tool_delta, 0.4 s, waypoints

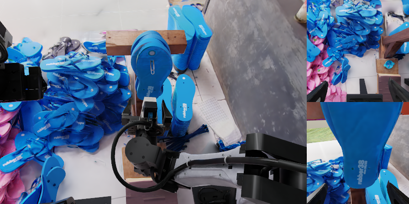R 7 509 262, 0 6 100, 100 6 -1, 91. L -268 371 222, -5 89 45, 99 -1 12, 92. Camera 951, 5 88 46, 100 -5 0

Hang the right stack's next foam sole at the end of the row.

R500507493498500502501 L500500500500500500501
